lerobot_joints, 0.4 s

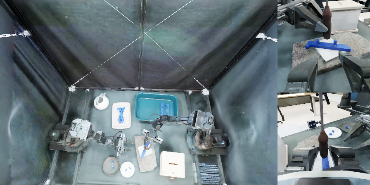R joints -19 17 34 83 66 -136, -68 -56 92, -81 44 -39, 49 87 -4, 23. L joints -7 23 57 0 -70 1, -60 34 70, -14 -97 -18, -99 14 0, 34. Camera -219 19 1258, 45 -1 -89, 2 -100 2
{"right_j1.pos": -19.2, "right_j2.pos": 17.2, "right_j3.pos": 34.0, "right_j4.pos": 83.3, "right_j5.pos": 66.4, "right_j6.pos": -135.7, "right_grip.pos": 38, "left_j1.pos": -7.2, "left_j2.pos": 23.2, "left_j3.pos": 56.9, "left_j4.pos": -0.1, "left_j5.pos": -70.3, "left_j6.pos": 0.6, "left_grip.pos": 55}

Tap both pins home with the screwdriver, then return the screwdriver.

{"right_j1.pos": -17.1, "right_j2.pos": 16.6, "right_j3.pos": 33.3, "right_j4.pos": 84.7, "right_j5.pos": 65.7, "right_j6.pos": -135.5, "right_grip.pos": 0, "left_j1.pos": -7.2, "left_j2.pos": 23.2, "left_j3.pos": 56.9, "left_j4.pos": -0.1, "left_j5.pos": -70.3, "left_j6.pos": 0.6, "left_grip.pos": 56}
